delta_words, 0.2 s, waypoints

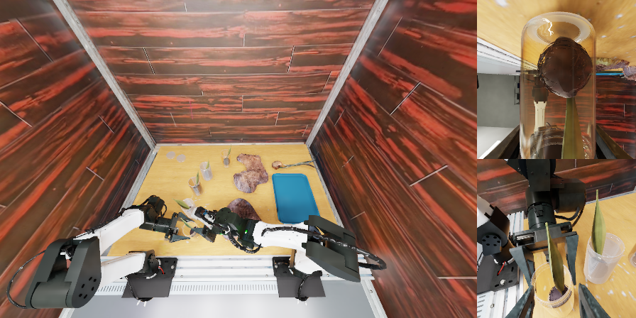R -177 633 179, -93 34 17, 22 12 97, 44. L -222 700 174, 91 42 -7, 7 0 100, 64. Camera 797, -1 77 64, 100 1 0

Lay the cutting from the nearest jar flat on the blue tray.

R left 8 up 12 away 1 tipaway 2 ccw 1 tipleft 3 open 1 L tipaway 0 close 7
